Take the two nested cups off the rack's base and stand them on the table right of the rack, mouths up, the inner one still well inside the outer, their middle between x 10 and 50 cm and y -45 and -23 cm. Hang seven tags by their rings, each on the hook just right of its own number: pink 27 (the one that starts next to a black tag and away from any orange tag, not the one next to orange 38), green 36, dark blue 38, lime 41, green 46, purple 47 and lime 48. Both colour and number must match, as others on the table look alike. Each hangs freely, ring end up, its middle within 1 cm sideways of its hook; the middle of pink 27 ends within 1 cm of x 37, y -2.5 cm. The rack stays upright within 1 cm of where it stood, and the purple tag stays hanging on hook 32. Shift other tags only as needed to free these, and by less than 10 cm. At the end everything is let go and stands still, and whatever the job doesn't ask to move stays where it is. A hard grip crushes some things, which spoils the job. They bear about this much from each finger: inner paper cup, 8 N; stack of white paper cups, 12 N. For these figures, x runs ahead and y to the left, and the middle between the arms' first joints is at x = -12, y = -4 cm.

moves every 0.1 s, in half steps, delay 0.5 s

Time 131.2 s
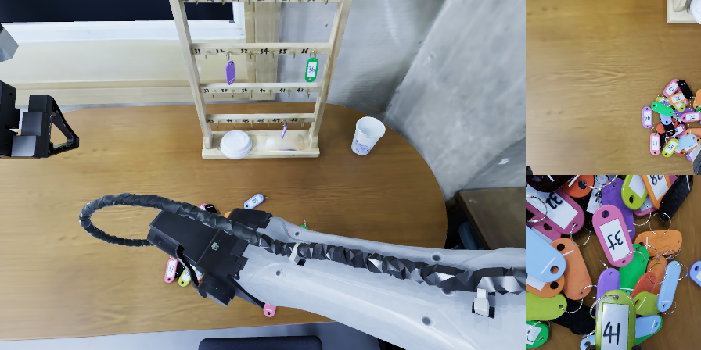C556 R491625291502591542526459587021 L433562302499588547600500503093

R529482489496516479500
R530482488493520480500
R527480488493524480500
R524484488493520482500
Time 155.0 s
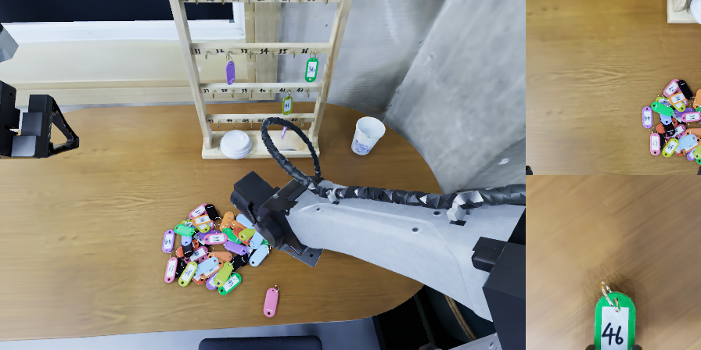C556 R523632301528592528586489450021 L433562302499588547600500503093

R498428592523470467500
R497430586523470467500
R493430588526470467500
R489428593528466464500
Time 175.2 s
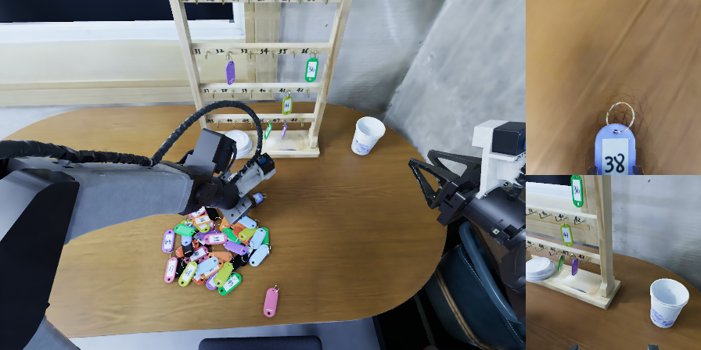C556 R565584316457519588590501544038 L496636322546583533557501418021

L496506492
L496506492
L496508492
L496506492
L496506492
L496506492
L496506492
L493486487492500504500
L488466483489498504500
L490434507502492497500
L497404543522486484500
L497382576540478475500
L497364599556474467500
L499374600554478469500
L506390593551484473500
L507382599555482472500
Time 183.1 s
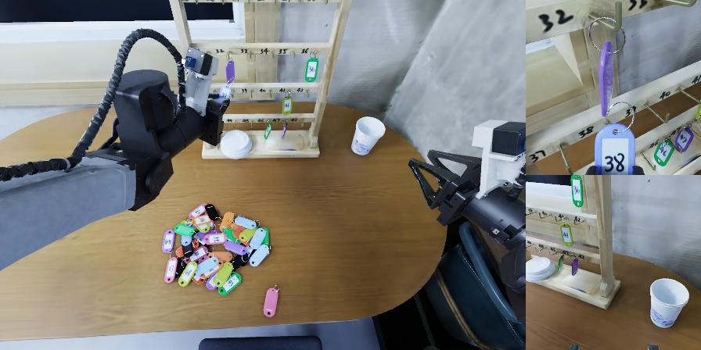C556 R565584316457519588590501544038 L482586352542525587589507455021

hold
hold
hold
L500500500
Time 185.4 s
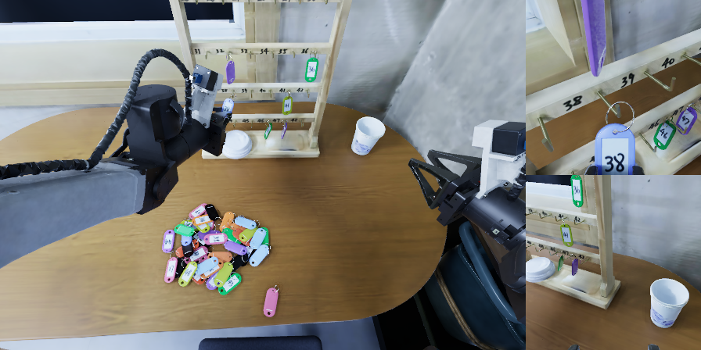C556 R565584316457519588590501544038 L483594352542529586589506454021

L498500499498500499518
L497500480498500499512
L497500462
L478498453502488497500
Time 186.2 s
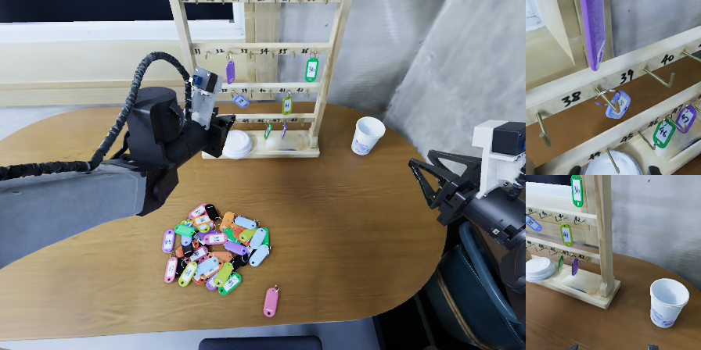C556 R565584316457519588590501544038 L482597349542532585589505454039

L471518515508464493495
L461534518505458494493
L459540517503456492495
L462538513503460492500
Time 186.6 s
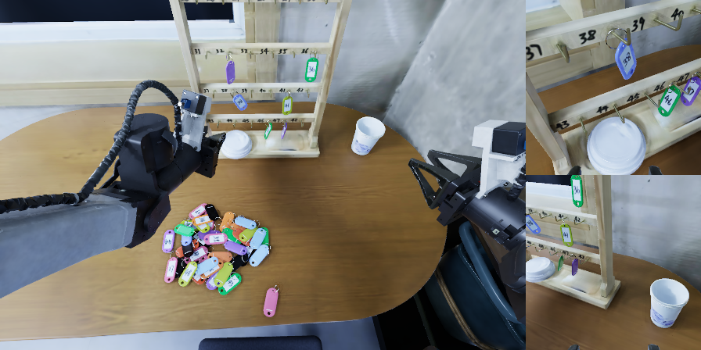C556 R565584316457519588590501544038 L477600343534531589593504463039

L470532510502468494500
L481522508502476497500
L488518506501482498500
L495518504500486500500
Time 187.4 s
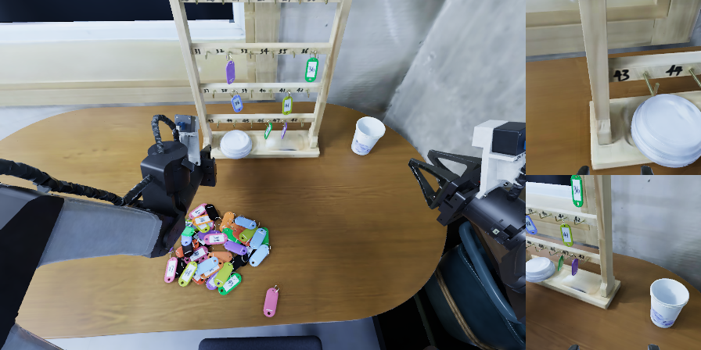C556 R565584316457519588590501544038 L468615346506533594600500493030

L499516502499492502500
L502510501499494502500
L502504501
hold
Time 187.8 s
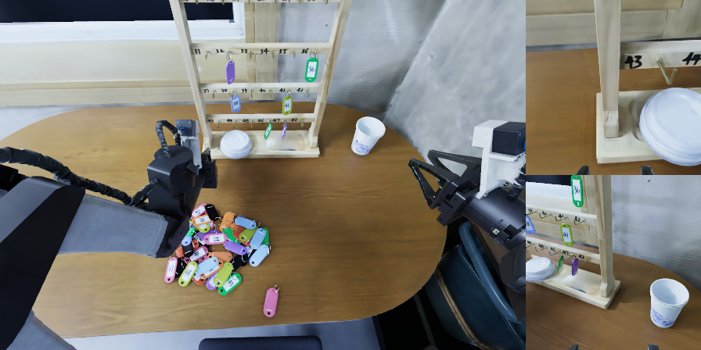C556 R565584316457519588590501544038 L467618346502534594600500498030

L503498502
L503498502
L504498501
L504498501
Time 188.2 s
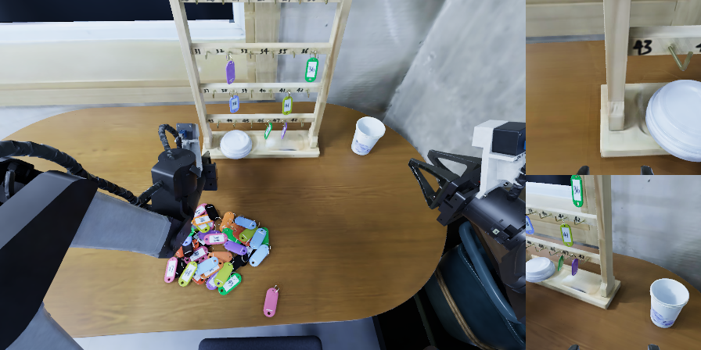C556 R565584316457519588590501544038 L466620346500535594600500500030

L503498502
L500498503
L500496503
L502494504
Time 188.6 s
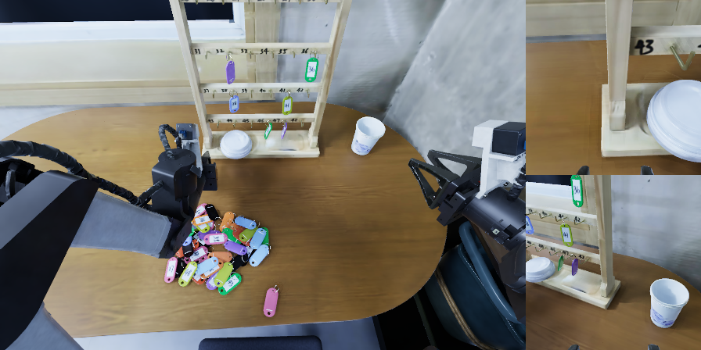C556 R565584316457519588590501544038 L466620346500535594600500500030

L502494504
L502496504
hold
hold
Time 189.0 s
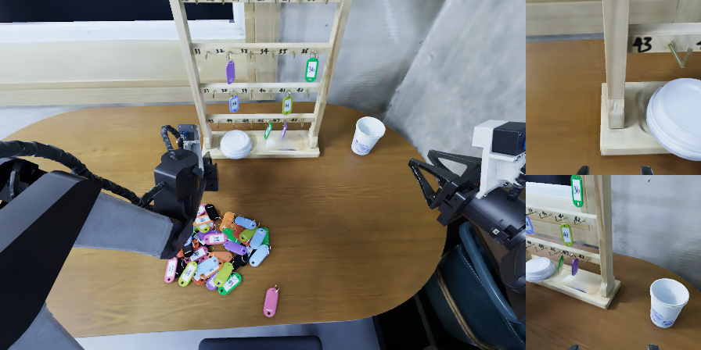C556 R565584316457519588590501544038 L467620345499535594600501501030

hold
hold
L500498530513500500500
L500496556524498498500
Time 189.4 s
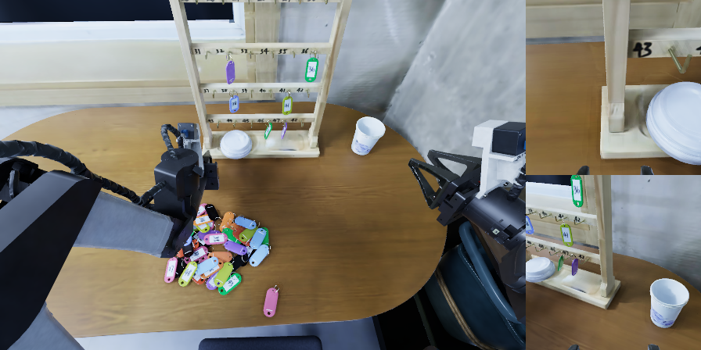C556 R565584316457519588590501544038 L467620346499534594600501501030

L498496554524498498500
L497500546517500501500
L491498538514498501500
L491506538510498503500
L488512526
L489512521
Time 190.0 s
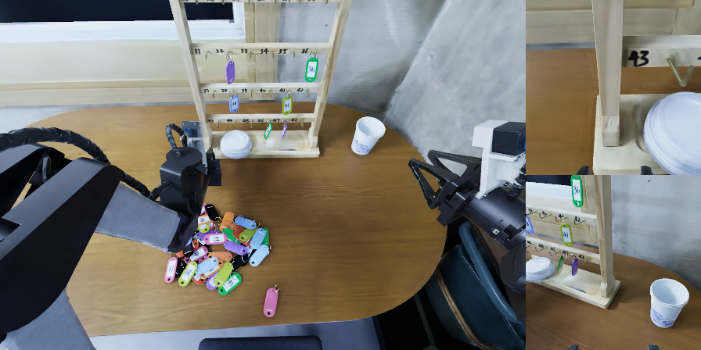C556 R565584316457519588590501544038 L469623352499530595600500501030

L489504521
L487502523
L489504514
L487506513
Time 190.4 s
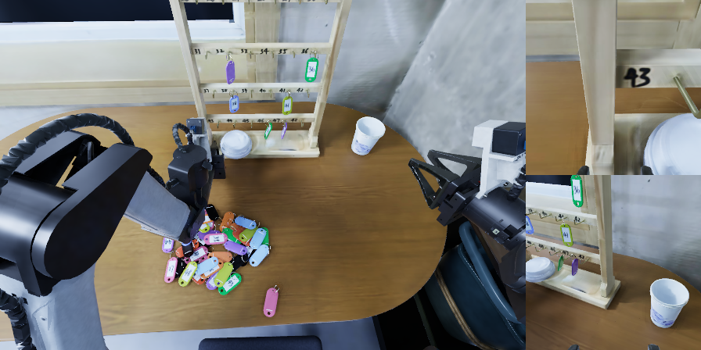C556 R565584316457519588590501544038 L469624357499525597600499502030

L489508514
L489508517
L489510517
L489510511
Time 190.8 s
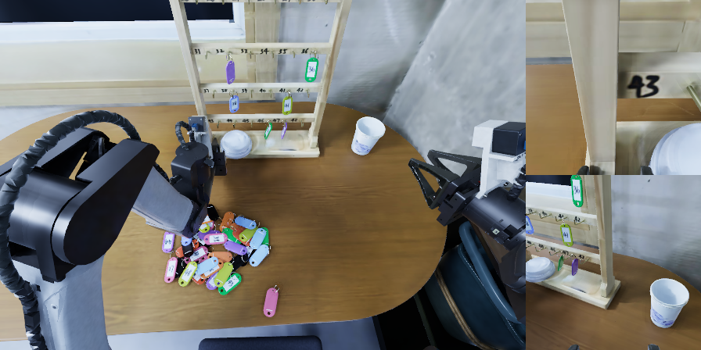C556 R565584316457519588590501544038 L468624360498524597600499503030

L489514504495502504500
L490516500495500504500
L488518499494500505500
L488516499495500504500
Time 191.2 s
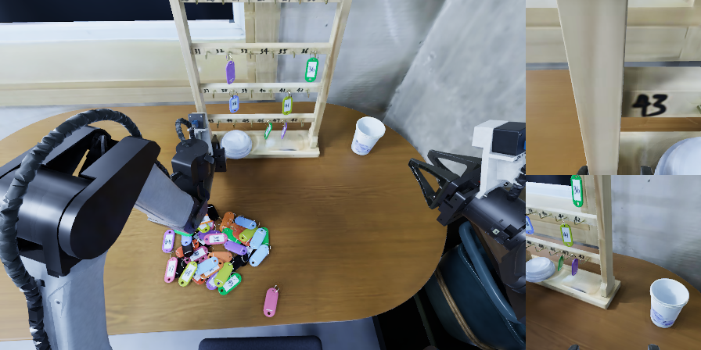C556 R565584316457519588590501544038 L469624363498522597600499503030

L490516500495502504500
L491514498495500504500
L494512498
L498506499
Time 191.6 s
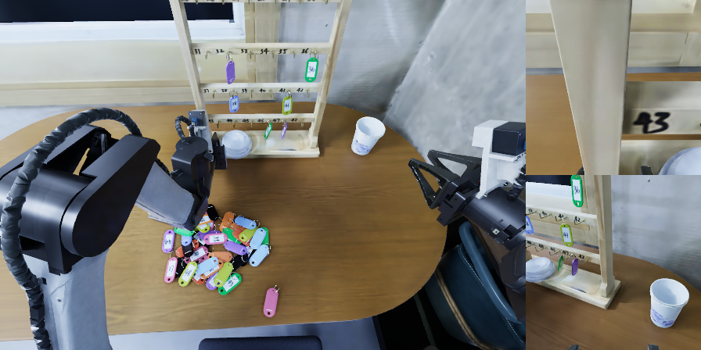C556 R565584316457519588590501544038 L468623364498522598600499503030

hold
hold
hold
hold
L500500500500500500495
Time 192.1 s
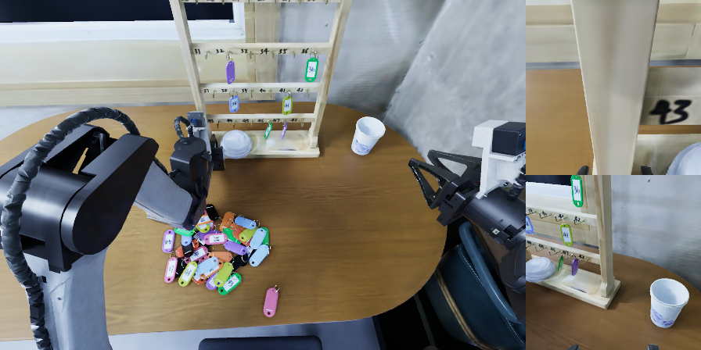C556 R565584316457519588590501544039 L467625364497524597600500503030

L500500500500500500495
L500500500500500500495
L500500500500500500495
L500500500500500500495
L500500500500500500495
L500500500500500500495
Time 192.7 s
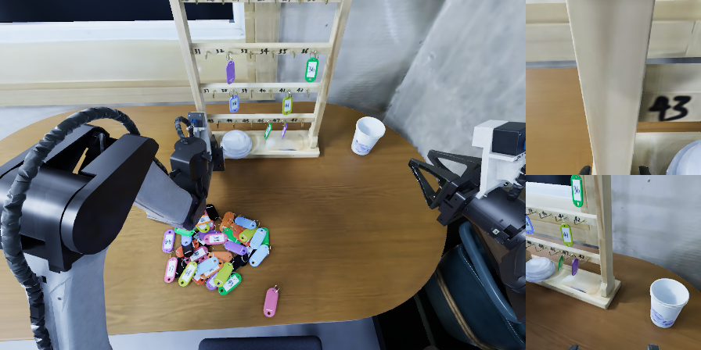C556 R565584316457519588590501544039 L467625364497524597600501503025

L500500500500500500495
L500500500500500500495
L501500498500500500495
L501500498500500500495
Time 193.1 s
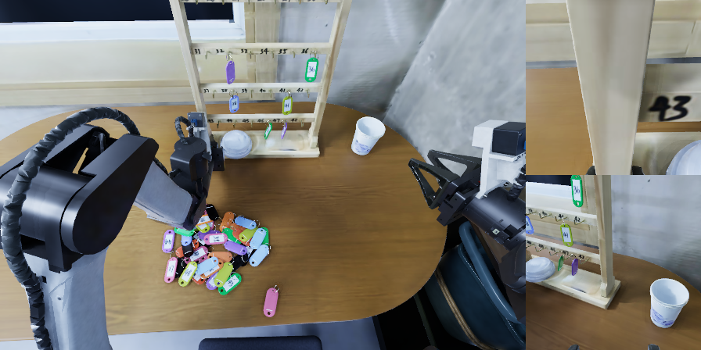C556 R565584316457519588590501544039 L467625364497524597600501503019

L501500498500500500495
L505500496500500500508
L508500493
L507500490
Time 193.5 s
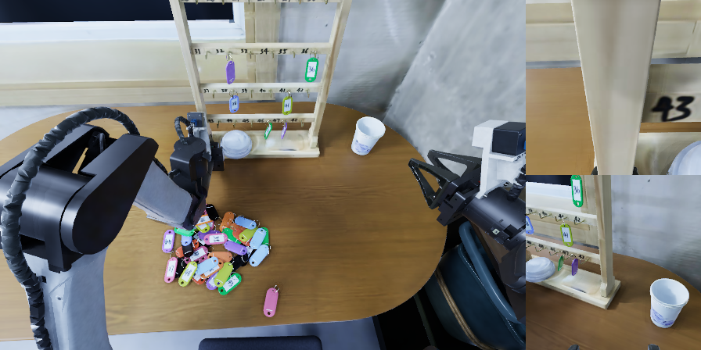C556 R565584316457519588590501544039 L467625364497524597600501503015

L506500489
L503500487
L504500485500498500500
L503500482
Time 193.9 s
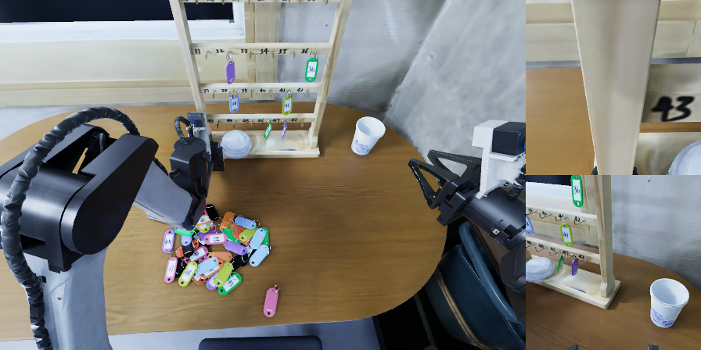C556 R565584316457519588590501544039 L467625364497524597600501503015

L505500484
L505500484
L505500486
L505500486
L505500486
L505500486
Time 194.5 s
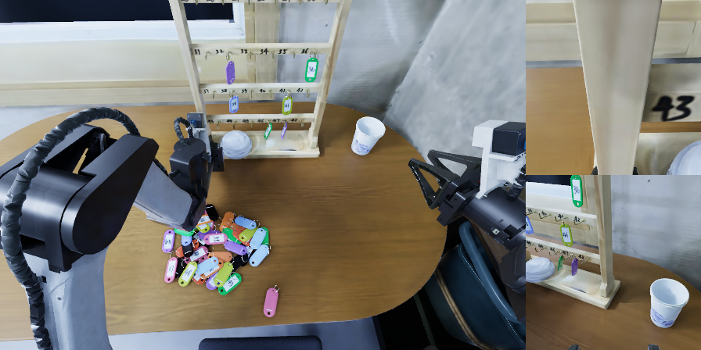C556 R565584316457519588590501544039 L467625363497524597600500503015

L506500489
L505500491
L504500495
L504500498
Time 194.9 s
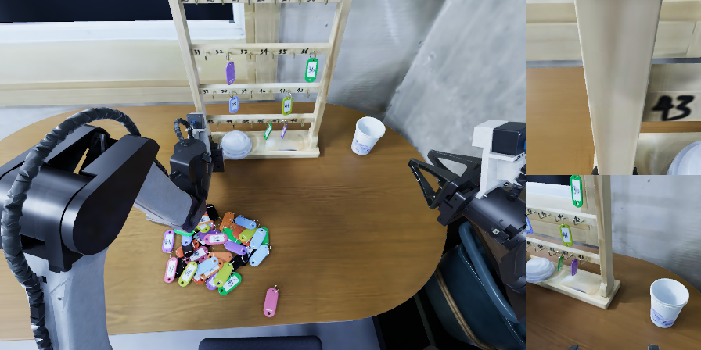C556 R565584316457519588590501544039 L467625363497524597600500503015

hold
hold
hold
hold
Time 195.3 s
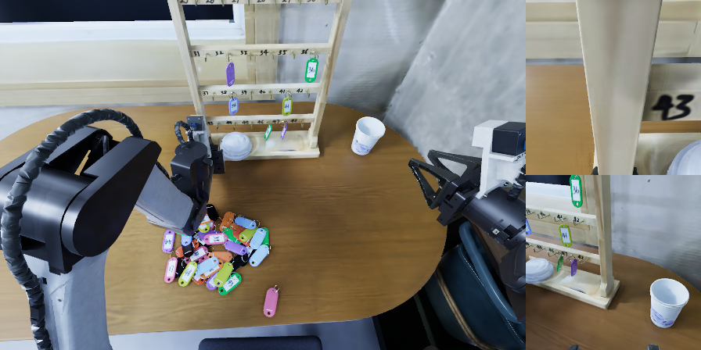C556 R565584316457519588590501544039 L467625361495524597600500505015

hold
hold
hold
hold
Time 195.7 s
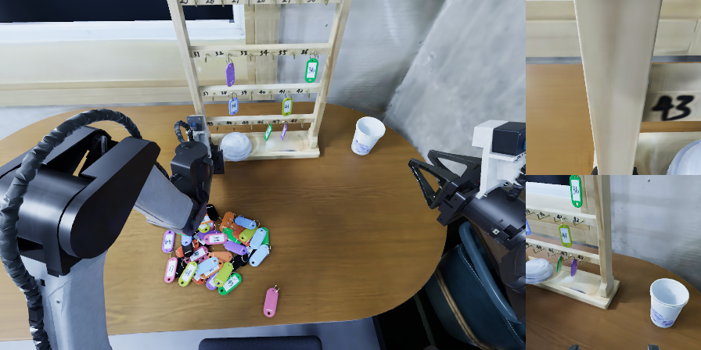C556 R565584316457519588590501544039 L467625361495524597600500505015

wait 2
L500500500500500500514
L497498500502498501513
L497488485504496498509
L493476470506492495500
L496464446505494494500
L496448436505494494500
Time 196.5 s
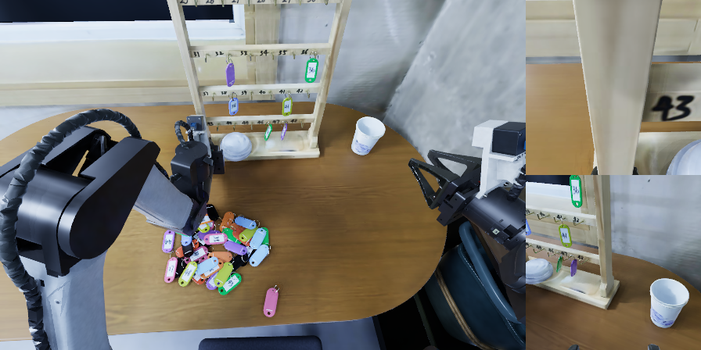C556 R565584316457519588590501544039 L467626361496525597600502504020

L492446438506492492500
L486466436495496496500
L479492433481500498500
L479504449481500498500
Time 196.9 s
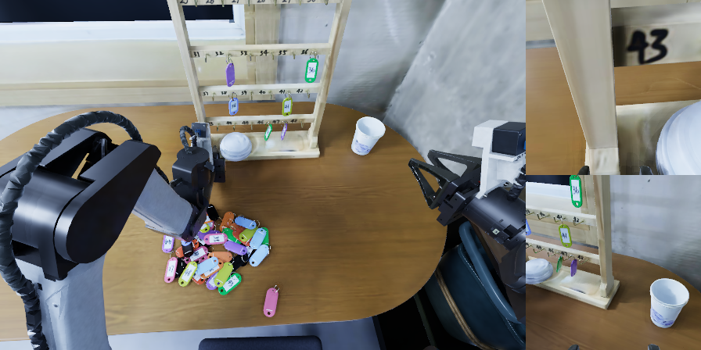C556 R565584316457519588590501544039 L469629356498530595600505501029

L480504444478502499500
L482506435474504500500
L478506430473504502500
L477500429473504502500
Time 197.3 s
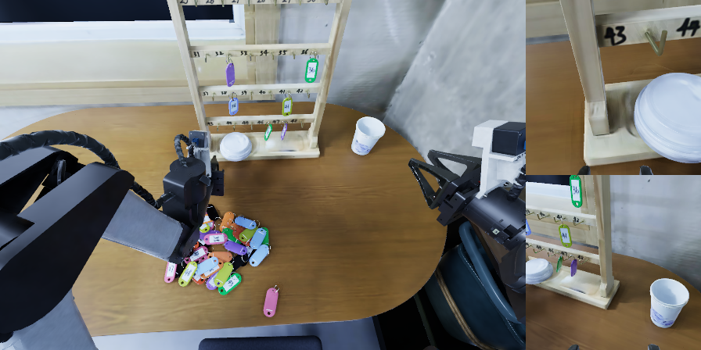C556 R565584316457519588590501544039 L469624342501536593600506496029

L475508425470506502500
L475516438475502503500
L473518434472502504500
L475518428468504506500
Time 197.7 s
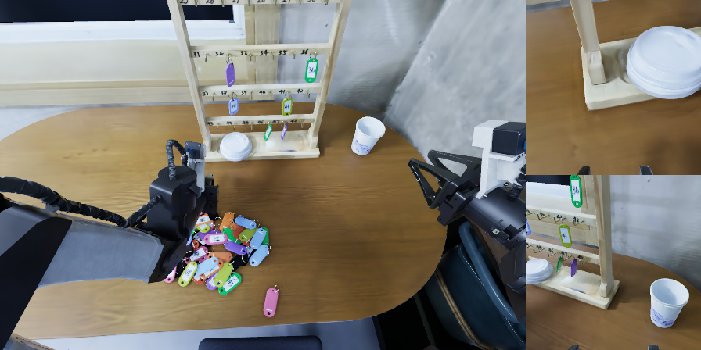C556 R565584316457519588590501544039 L469624331507547588599507488029

L476512443475500503500
L476508439475500503500
L475516428471502505500
L475514440476500504500
